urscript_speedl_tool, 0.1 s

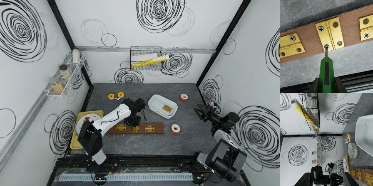R 401 649 421, -71 0 71, -1 100 -1, 49. L -34 759 341, 1 100 0, 97 -1 -26, 21. Camera 900, 2 77 64, 100 -2 0

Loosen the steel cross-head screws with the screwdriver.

speedl(in_tool([0.000, 0.000, 0.000, 0.00, 0.00, 0.00]), a=5) # right
rq_move(116) # right
speedl(in_tool([-0.002, 0.005, 0.011, 0.04, -0.04, 0.00]), a=5) # left
rq_move(255) # left
